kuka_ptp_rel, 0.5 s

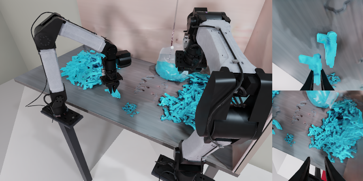R joints 25 71 82 -71 0 0, 258 -189 268, 44 21 -87, 42 -91 -1, 33. L joints -34 95 60 -57 0 -92, 226 158 57, -2 2 -100, 85 -53 -2, 16. Camera -314 -297 602, 68 39 -62, 50 -87 0

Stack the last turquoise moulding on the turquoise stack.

R: GRIP(33.6)
L: PTP_REL {A1 0.22, A2 -0.62, A3 -1.03, A4 0.60, A5 0.05, A6 -0.38}
L: GRIP(9.5)
